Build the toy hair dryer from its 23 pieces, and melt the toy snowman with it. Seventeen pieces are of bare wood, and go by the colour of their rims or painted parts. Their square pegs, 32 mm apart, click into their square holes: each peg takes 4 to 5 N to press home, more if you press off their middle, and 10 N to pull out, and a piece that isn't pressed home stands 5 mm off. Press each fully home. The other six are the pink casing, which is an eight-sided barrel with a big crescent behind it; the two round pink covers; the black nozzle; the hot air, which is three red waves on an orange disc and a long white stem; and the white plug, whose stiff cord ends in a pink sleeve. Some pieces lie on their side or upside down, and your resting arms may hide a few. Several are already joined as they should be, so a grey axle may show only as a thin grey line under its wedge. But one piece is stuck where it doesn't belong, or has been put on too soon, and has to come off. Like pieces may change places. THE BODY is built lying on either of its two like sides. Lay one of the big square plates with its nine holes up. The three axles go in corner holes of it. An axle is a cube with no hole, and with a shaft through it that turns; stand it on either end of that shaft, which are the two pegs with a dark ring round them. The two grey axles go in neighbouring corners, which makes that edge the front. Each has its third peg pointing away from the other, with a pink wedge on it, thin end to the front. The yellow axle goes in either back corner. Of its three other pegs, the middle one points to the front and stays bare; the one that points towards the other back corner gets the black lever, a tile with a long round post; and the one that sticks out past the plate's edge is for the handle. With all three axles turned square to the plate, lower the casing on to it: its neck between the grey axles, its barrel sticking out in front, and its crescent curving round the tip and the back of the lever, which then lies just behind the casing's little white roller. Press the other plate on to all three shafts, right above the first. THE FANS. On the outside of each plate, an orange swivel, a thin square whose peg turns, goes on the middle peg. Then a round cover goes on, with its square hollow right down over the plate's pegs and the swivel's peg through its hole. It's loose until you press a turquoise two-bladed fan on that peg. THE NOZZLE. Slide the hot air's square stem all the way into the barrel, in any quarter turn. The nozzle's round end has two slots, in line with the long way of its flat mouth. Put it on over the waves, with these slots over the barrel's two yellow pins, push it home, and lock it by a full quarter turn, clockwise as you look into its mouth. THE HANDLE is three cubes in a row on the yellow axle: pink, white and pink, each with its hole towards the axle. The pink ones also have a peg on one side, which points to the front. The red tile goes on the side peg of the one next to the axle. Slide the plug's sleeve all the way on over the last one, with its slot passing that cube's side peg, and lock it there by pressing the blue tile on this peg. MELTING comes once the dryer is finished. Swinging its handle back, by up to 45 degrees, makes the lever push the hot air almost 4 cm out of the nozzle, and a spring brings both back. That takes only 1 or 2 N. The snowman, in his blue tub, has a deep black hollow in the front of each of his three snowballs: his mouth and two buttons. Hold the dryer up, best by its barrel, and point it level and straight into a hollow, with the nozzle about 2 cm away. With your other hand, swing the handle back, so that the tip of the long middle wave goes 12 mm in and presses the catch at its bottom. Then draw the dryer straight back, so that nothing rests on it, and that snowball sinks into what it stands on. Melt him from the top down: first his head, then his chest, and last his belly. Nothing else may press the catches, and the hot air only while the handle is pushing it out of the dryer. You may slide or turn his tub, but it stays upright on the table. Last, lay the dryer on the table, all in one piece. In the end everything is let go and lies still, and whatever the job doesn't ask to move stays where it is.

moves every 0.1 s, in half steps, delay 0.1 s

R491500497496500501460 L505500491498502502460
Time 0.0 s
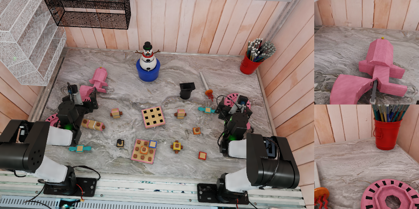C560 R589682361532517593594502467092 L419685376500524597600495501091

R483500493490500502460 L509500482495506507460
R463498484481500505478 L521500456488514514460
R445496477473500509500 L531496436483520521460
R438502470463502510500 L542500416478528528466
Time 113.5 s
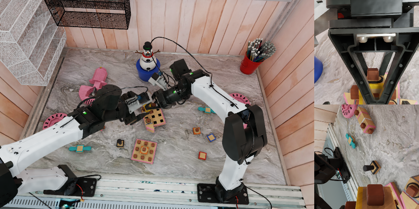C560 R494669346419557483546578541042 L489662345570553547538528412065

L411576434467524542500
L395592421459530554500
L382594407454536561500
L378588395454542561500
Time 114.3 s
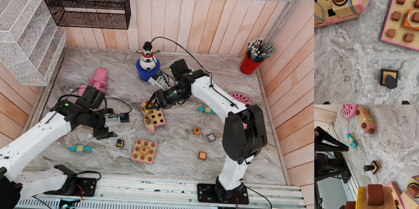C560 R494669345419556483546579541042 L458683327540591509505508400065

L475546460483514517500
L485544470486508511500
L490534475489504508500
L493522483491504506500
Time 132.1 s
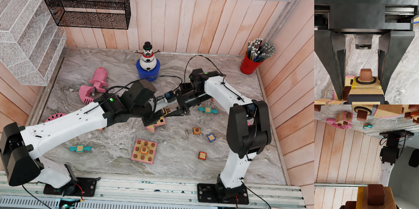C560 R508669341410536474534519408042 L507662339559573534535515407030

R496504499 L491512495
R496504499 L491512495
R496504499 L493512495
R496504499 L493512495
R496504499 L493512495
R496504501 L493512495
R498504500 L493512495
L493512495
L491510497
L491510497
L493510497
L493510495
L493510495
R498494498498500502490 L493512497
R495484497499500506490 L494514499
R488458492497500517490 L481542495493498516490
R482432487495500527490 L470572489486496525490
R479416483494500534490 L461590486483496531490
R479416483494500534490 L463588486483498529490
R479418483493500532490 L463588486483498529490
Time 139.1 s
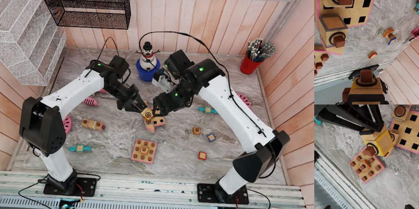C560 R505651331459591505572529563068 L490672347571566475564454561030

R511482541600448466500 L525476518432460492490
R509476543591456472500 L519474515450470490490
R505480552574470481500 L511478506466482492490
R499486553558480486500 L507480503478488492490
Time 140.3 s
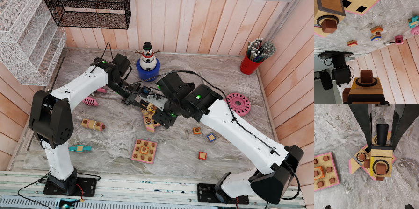C560 R504655334465587535547484587068 L493671349577557471550475583031

R504484524518504497500 L500486502495498493490
R504484524518504497500 L500486502495498493490
R504484524518504497500 L500488502495500493490
R504484524516504497500 L502490500495500495490
R504484524516504497500 L502490500495500495490
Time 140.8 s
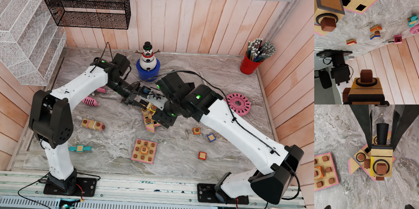C560 R504655334465587535546484587068 L493670350578556471549475584031

R504484524516504497500 L500492498495500495490
R504484522516504497500 L500492498495500495490
R504484524516506497500 L500492498495500495490
R503484520514504500500 L500492498495500497490
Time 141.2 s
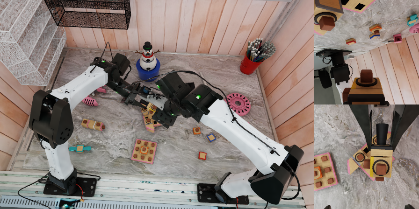C560 R504655334466587536546483587068 L493670350578556471549475584031

R503486518514504500500 L500492498
R503486518514504500500 L500494500
R503486516512504498500 L500496498
R505486515512504498500 L500496498
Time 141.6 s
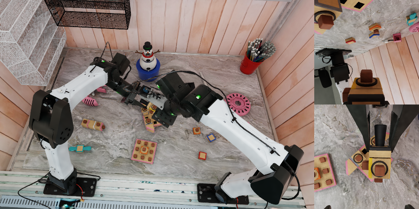C560 R504655335466586537547482586068 L494670350578555471549475584031

R504486513512504498500 L500496498
R504486513512504498500 L500496498
R504486513512504498500 L500496498
R502486514512504500500 L500496498
R502486514512504500500 L500496498
R502486512510502500500
R504488510508502501500
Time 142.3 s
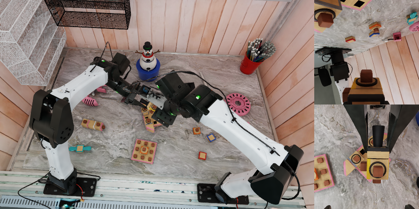C560 R504655336466586538547480586068 L494669350579554470548476584031

R504488510508502501500
R504488510508502501500
R504488510508502501500
R504488510508502501500
R504488510508502501500
R503490508506502501500
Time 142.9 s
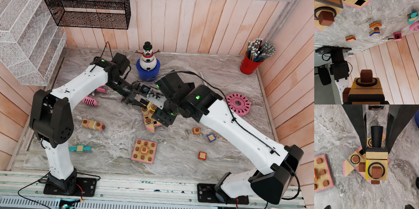C560 R504654336466586539547479586068 L494669350579554470548476584031

R503492506
R503494504
R502496502
R502498502
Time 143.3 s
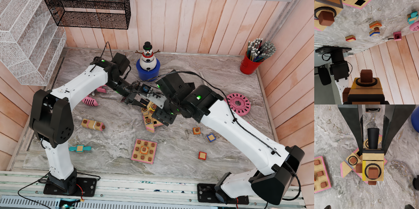C560 R504653337466585541548478585068 L494669350579554470548476584031

R502498502
R502496502
R502498502
R502498502
R502498502
R502498502
hold
L502496500
L502496500
L502496500
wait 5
R500502500
R502502502
R502502502
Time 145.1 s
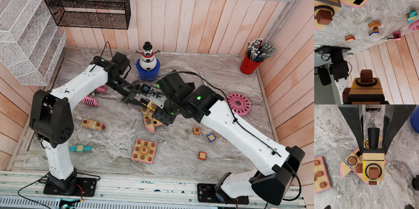C560 R504653337466585541548477585068 L494668350579554470548476584031

hold
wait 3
R495512507502502502500
R490526514 L500500500
R487538520
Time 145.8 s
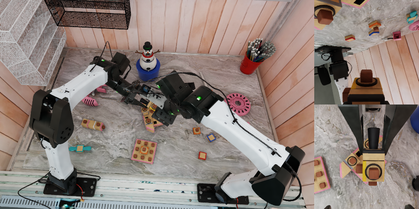C560 R504655337466584542547477585068 L494668350579554470548476584031

R484538525
R481540532
R480546534
R484538527
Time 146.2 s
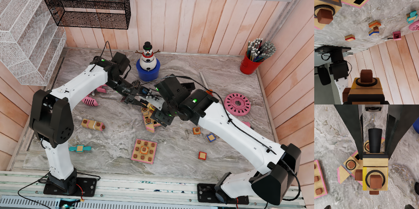C560 R503659339466584543548477585068 L494668350579554470548476584031

R489526518
R494512513
R495510509
R497512507
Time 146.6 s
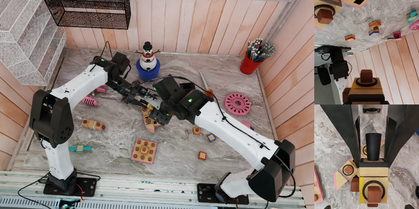C560 R502662341465583543548476584068 L494668350579554470548476584031

R496512503
R498512502
R498512502
R498512502
R498512502
R498512502
R498512502
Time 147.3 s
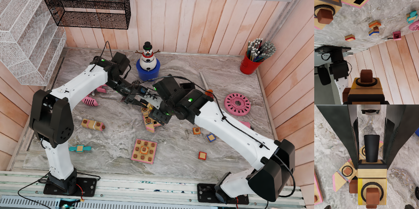C560 R501662342465583544548476584068 L494668350579554470548476584031

R498510502
R500504500
hold
R495512507
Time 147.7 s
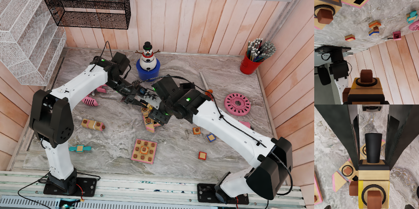C560 R501664342466584543548476584068 L494668350579554470548476584031

R490524514
R485536519
R483544519
R486530515
R492512510
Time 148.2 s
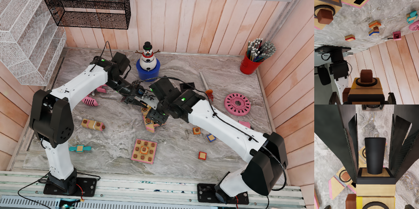C560 R499669344467585542548477584068 L494668350579554470548476584031

R495500505
hold
hold
hold
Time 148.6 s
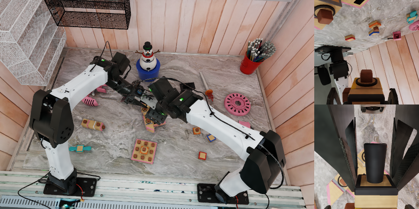C560 R498670345467584543548476584069 L494668350579554470548476584031

hold
R502500498500500500461
R502500498500500500461
R502500500500500500480
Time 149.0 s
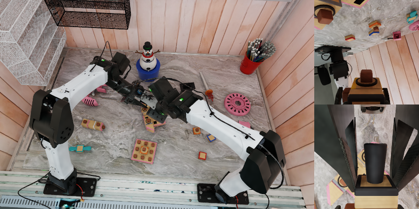C560 R498670345466584543548476584046 L494668350579554470548476584031

R502498500500500500488
R502498500500500500489
R502498500500500500489
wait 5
L502500498
L502500498500500500514
L502500500500500500513
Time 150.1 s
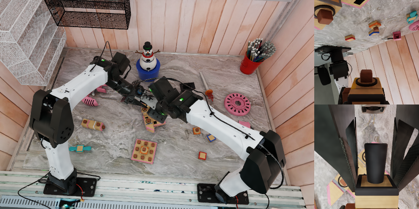C560 R498670345466584543548477584042 L494668350579554470548476584032

L500500500500500500510
hold
R497500496
hold
L494496503
R497498496 L487492504
L473482509
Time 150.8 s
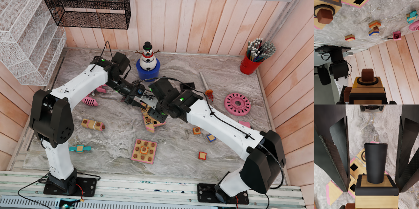C560 R499670346466584543548477584042 L494668350579554470548476584043

L458476513
L446474515502500500500
L443476510504500499500
R502504500496508501490 L454498494518500499500
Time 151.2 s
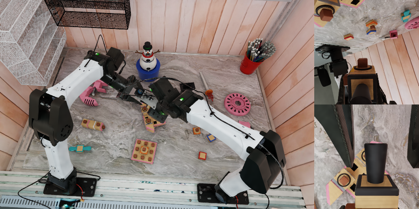C560 R499670345467584542548477584042 L487664354579554472547474584043

R506510501492516501490 L467516483530500499500
R513524504484536503490 L475532472550498497500
R519536505476554504490 L480530479570496494500
R524554510466578504490 L484534489582494494500
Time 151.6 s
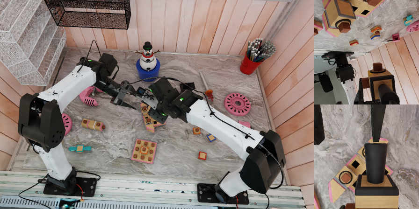C560 R500672345470586541558482580042 L482670347579557479547463580043

R531566513458594505490 L490534504588492491500
R531560513460598505490 L494536511592492490500
R532554511462594505490 L496534515592492490500
R530544509472578503490 L495528517594490490500
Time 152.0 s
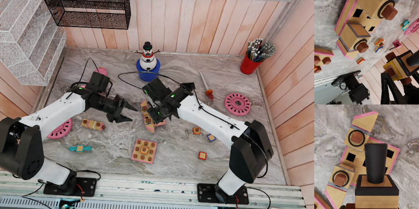C560 R504682346485594532586497551042 L478680340581559500545438564043

R524540508480560501490 L497522519596490490500
R517536503488540500490 L495514519595490488500
R509534505494524499490 L496504523593490488500
R509528505496514499490 L499486529581492488500
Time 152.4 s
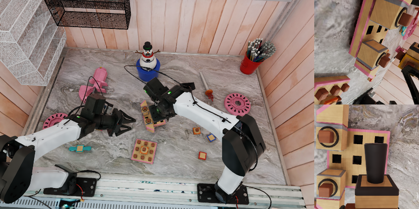C560 R506686346490596527595502531042 L476691336582554521543419541043

R507526505498510498490 L502472532569492488500
R507520507497508496490 L504458536555494488500
R505518507497506496490 L503460530541494491500
R505516505497504496490 L502464522529496493500
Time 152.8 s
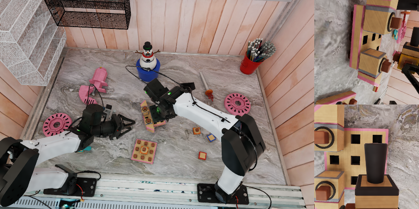C560 R506688346490596527596502529042 L476691337583547532540412525043

R505516505 L500474514521496494500
R505514505 L500480510518498497500
R505514505 L499482508516498497500
R505514505 L499484506516498497500
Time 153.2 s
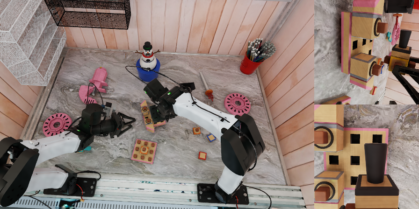C560 R506688346490596527596502529042 L477690339583544534539410521043

R505514505 L499484506516498497500
R505512505 L499484506516498497500
R503508506 L497486507516496497500
R503502504 L497486507514496498500
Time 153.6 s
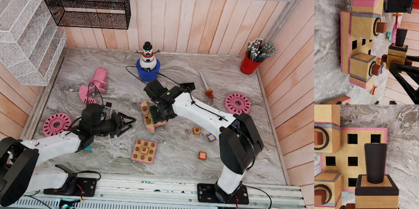C560 R506690346491596525596501528042 L477690339583544535539410521043

L499484506514498498500
L499482508512498498500
L499482508512498498500
L499482506511498496500
R499520504506502501490 L499482506511498496500
R497540505509500503490 L499482506511498496500
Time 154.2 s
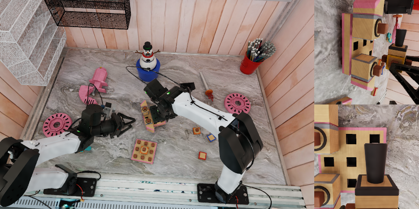C560 R507690346491596526596501527042 L477690339583544535539410520043

R496538503506500501490 L499484506511498496500
R494520503507500503490 L499484506511498496500
R490500510507500505490 L499486506510498498500
R493498505 L499488504508498499500
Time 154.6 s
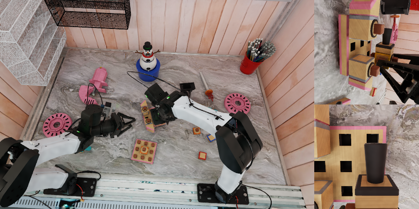C560 R507695347492596528596501527042 L477689339583542536538409519043

R496498499 L499490504508500499500
R497500496 L501492504506500499500
R497500496 L500492502
R499500496 L500492502
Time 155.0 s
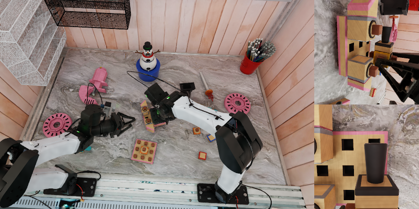C560 R506695347491595529596501526042 L477689339583542537538409518043

R499500494 L500492502
R499500494 L500492502
R499500494 L498492502
R499500494 L498492502
R499500494 L500492502
R499498496 L500492502
L500492502
R500496500 L500492502
R500496500 L500492502
R500508498498500498490 L500492502
R501520496495500497490 L498492502
R503530495493500495490 L498492502
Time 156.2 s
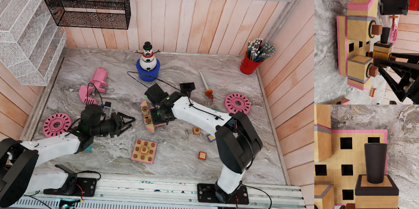C560 R507696347491595529596501526042 L477689339583542537538409518043

R503538493491500493490 L500494502
R503532493493500493490
R501524496495500495490
R502508498498500498490
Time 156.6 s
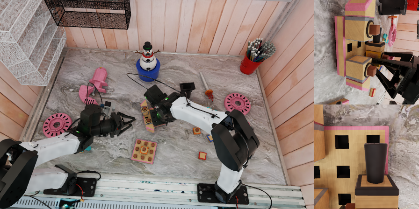C560 R507699347493596527597500526042 L477688339583542537538409517043

R502502498
hold
R500502498
hold
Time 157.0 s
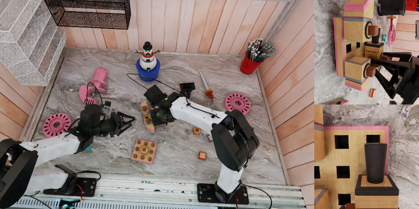C560 R507699347493596527597500526042 L477688340583541538538409516043

hold
R500504498
hold
hold
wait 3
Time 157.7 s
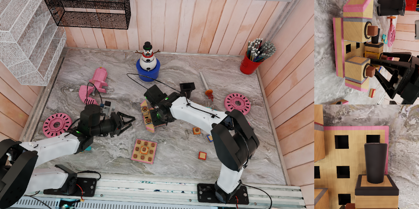C560 R507699347493596527597500526042 L477688340583541538538409516043

R502504498
R502504498
hold
R503512495
R507520493
R518538475489498494490
R529558456480498487490
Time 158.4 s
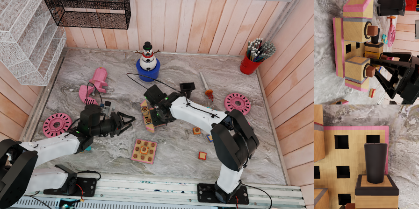C560 R507699347493596527597500526042 L477688340583541538538409516043

R536564447475498484490
R540572438468498481490
R537566443473498482490
R534560448475498484490
R519536470486498492490
R507512491498498498490
R504506497500498500490
R500500502502498502490
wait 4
L493500507501502504523
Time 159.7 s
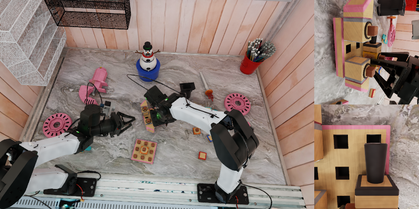C560 R507700347493596526597500526042 L477688340583541538538409516043

R500500500500500500490 L486498515501502508523
R500500500500500500516 L471494531499508520512
R500500500500500500516 L456484550501512530500
R500494500500500502512 L444480561501516538500
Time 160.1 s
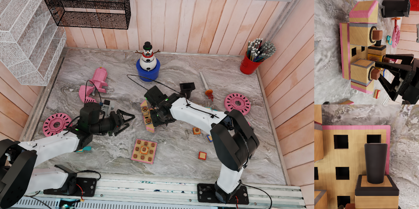C560 R507700347493596527597500526051 L474687343581545538543411514065

R498486500 L436498552496520547500
R496468503505500505500 L432520540487524553500
R494452503510500508500 L429526533483524554500
R495440505512500510500 L427522533483524554500
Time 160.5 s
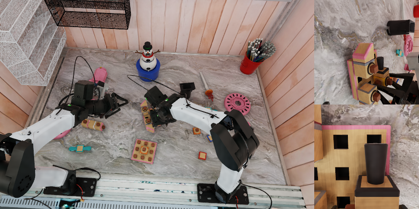C560 R507700347492596527597500526057 L464681359571561536564423506065

R495432507514500512500 L423518534485522553500
R496442503510500508500 L419516536487522555500
R500456498505500505500 L417516537487520555500
R505456485498500498500 L415514537485520555500
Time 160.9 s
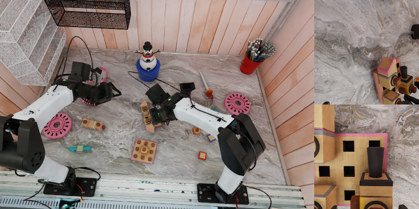C560 R506694347489594531597503526057 L455680368558575531579439500066

R510446474493500493500 L415512539485518555500
R510438474493502493500 L413510539485518555500
R508438474493500495500 L411510538485516555500
R506452479 L409510538485516555500
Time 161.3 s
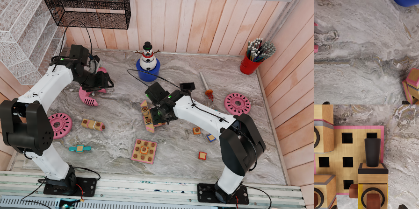C560 R508691345492596528596500526057 L445678379540587528592461492066

R507462483 L407508538485514555500
R502468489 L411508536485514553500
R499466494 L414508533485512551500
R495466497505502503500 L430522518484510539500
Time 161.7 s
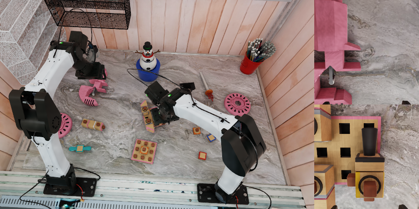C560 R509690343495597524596499527057 L433675392516595527598488483066

R495466497505502505500 L444536508483506531500
R494466499505502505500 L461544495483502519500
R496466499505502505500 L473542495486500513500
R496466499505502505500 L479532494489498506500
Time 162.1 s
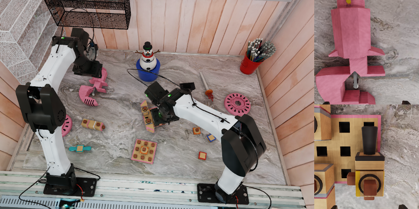C560 R509690343495597524596499527057 L429678394507597524598498479066

R496466499505502505500 L483524493490496504500
R496466499505502505500 L484524493490496504500
R496466499505502505500 L484524493490496502500
R496470499 L484524493490496502500
